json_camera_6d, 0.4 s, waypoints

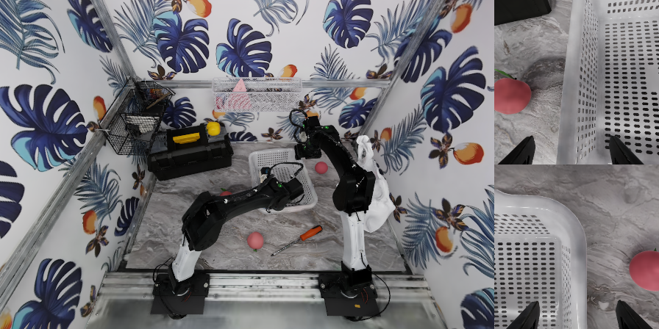R 270 -37 988, -4 32 95, 99 -9 7, 65. L 54 126 863, -26 0 97, 97 -3 26, 66. Camera 878, 0 -64 -77
{"right": {"position": [0.270, -0.037, 0.988], "rotation": [-0.111, -0.944, 0.311, 0.993, -0.092, 0.073], "gripper": 0.065}, "left": {"position": [0.054, 0.126, 0.863], "rotation": [-0.029, -1.000, -0.005, 0.965, -0.030, 0.260], "gripper": 0.066}}

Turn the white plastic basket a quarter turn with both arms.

{"right": {"position": [0.270, -0.017, 1.021], "rotation": [-0.110, -0.942, 0.316, 0.993, -0.091, 0.074], "gripper": 0.064}, "left": {"position": [0.048, 0.138, 0.896], "rotation": [-0.025, -1.000, 0.002, 0.966, -0.024, 0.259], "gripper": 0.065}}
